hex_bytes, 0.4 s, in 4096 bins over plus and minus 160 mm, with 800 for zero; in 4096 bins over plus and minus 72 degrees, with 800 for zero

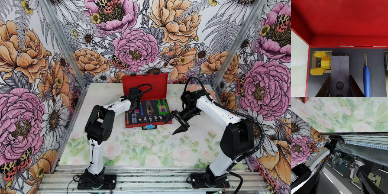R 138 669 356, -72 58 -37, 67 46 -58, 68. L -83 814 612, -2 84 54, 99 -4 10, 30. Camera 881, 1 76 65, 100 -1 0

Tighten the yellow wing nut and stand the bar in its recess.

80080080080080080042D7FA7F98028098037F5FFF
